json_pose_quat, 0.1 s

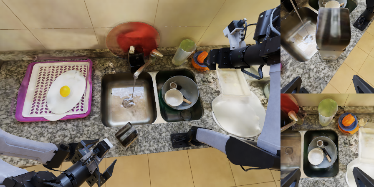R 276 -354 306, 49 0 -87, 0 -100 0, 92. L -11 93 200, 43 -53 -73, -77 -64 1, 92. Camera 9 -3 707, 35 -9 -93, -9 -99 6
{"right": {"position": [0.276, -0.354, 0.306], "rotation": [0.001, -0.967, 0.001, -0.255], "gripper": 0.092}, "left": {"position": [-0.011, 0.093, 0.200], "rotation": [0.160, 0.845, -0.391, 0.329], "gripper": 0.092}}

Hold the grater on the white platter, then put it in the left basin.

{"left": {"position": [-0.015, 0.085, 0.208], "rotation": [0.164, 0.831, -0.407, 0.343]}}
